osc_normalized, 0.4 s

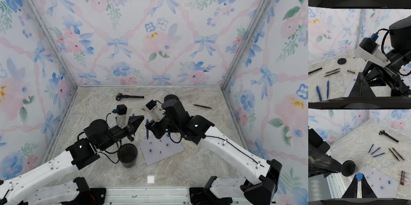R 231 -4 285, 35 70 -62, 79 -58 -21, 9. L 229 24 347, 63 -77 -6, -75 -63 19, 0. Camera -126 -18 888, 63 -1 -78, -1 -100 1

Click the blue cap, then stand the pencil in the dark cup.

[0.000, 0.000, 0.000, 0.000, 0.000, 0.000, 1.00, 0.046, -0.050, 0.020, 0.030, 0.026, -0.023, 1.00]
